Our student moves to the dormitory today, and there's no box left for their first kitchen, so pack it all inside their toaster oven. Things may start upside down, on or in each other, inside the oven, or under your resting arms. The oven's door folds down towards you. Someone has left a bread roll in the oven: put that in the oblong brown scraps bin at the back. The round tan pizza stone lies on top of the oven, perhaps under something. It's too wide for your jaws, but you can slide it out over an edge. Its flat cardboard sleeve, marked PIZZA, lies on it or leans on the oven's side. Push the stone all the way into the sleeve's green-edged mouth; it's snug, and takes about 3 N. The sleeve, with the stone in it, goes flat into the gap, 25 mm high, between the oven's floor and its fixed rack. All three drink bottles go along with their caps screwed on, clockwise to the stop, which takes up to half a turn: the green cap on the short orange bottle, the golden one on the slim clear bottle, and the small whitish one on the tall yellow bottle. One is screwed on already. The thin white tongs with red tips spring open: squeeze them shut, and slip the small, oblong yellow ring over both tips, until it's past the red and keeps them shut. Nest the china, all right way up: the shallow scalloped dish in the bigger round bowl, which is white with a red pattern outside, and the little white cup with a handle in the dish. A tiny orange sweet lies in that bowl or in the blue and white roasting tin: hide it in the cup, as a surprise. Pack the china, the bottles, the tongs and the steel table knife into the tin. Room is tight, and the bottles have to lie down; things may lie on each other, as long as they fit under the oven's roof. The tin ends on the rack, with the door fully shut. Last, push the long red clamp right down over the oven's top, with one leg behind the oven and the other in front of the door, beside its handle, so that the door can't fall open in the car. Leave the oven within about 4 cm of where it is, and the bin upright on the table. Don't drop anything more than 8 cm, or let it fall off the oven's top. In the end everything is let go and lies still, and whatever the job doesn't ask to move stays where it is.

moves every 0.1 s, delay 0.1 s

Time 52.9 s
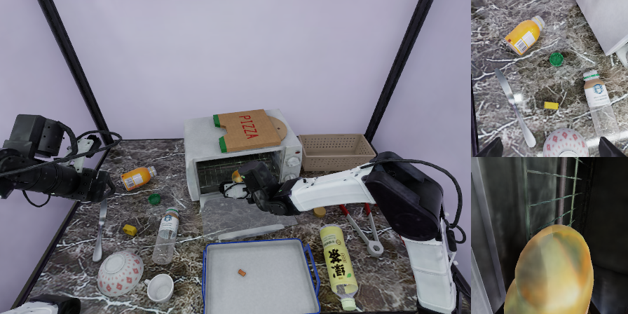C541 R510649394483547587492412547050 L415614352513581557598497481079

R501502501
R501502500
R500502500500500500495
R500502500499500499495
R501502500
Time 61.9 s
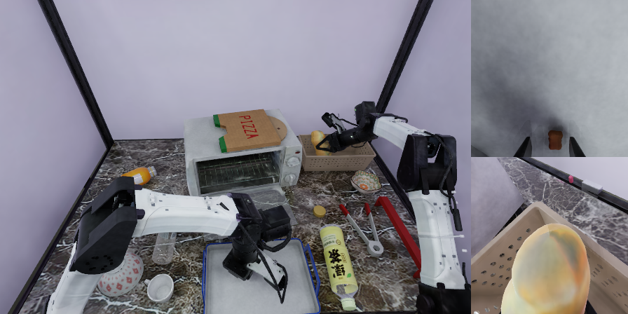C541 R578653440432562539566529569045 L503667326501600500445500416031

R502501501 L496505498
R502500501 L496504498
R502500501 L497503499
R502500501501500499514
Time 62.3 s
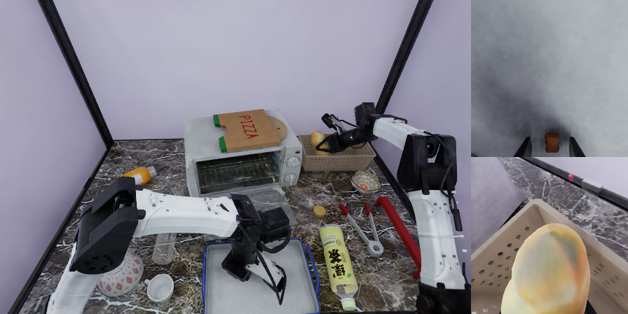C541 R578653440432562539566529569045 L502668326500600499444499417031

R502500501501500499514
R502500501501500499511
R502500501
hold
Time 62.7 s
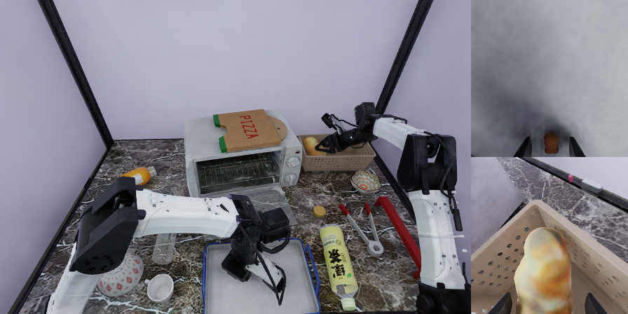C541 R578653440432562539566529569059 L502668326500600499444500417031

hold
hold
hold
hold
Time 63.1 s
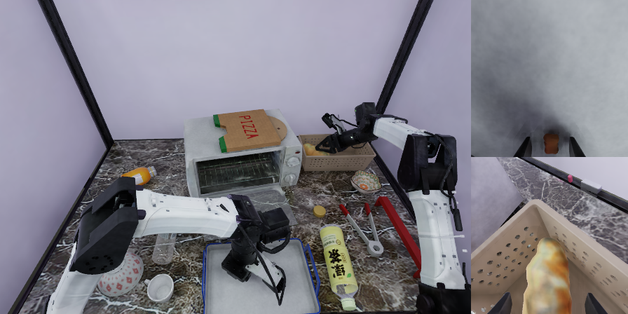C541 R578653440432562539566528570059 L502668326500600499444499417031

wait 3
R503493494498500500500 L499501500
R505485489495500500500 L499503501
R509471488496500500500 L499503501
R513457489498500499500 L500502501
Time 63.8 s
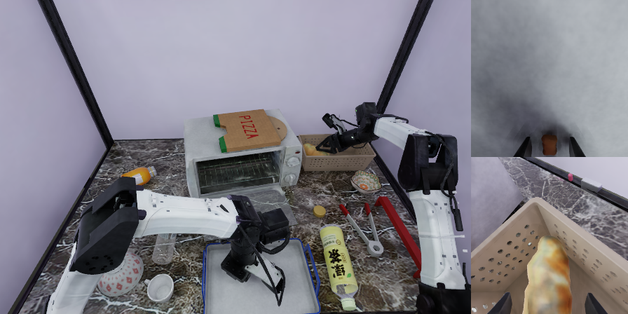C541 R580652438432563537566530569059 L502669325499600499444499417031

R512450492501501498500
R510450491502502496500
R505462484498504494500
R501474479495506492500
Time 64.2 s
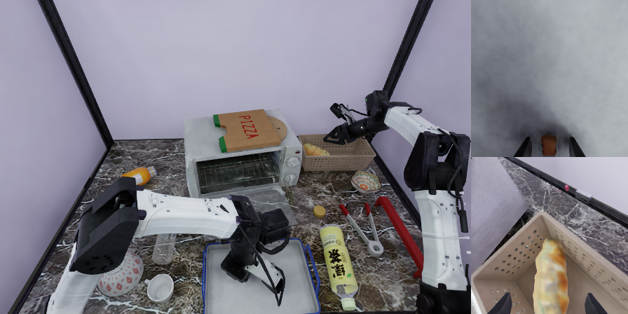C541 R584638437435564541568526569059 L502669325499600499444499417031

R497485470490510490500 L501501501500499500469
R493495462485513488500 L501501501500499500469
R485506450480517486500 L501501502500499500484
R480513442477519485500 L501501502500499500492
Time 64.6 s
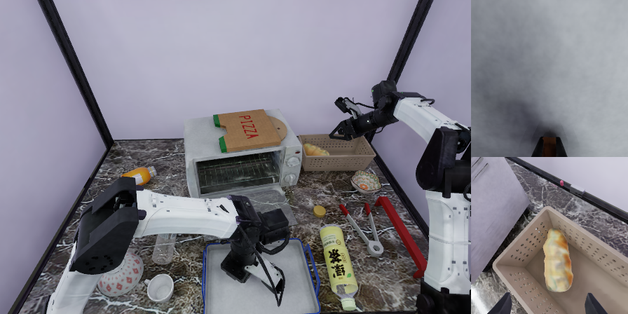C541 R584632429446573543577522561059 L502669325499600499444499417009

R478523431473522483500 L501501502500499500492
R480527428472525482500 L501501501500500500492
R482530427471527480500 L501501501
R483532427471528480500
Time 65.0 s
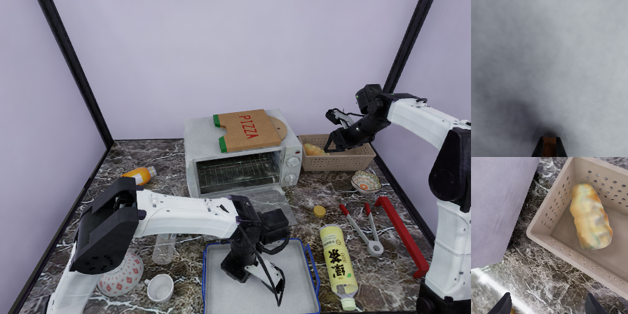C541 R575636408465588532588520543059 L502669325499600499444499417009

R483535429472528480500
R484538430473528481500
R488541435476527482500
R491541441478525483500
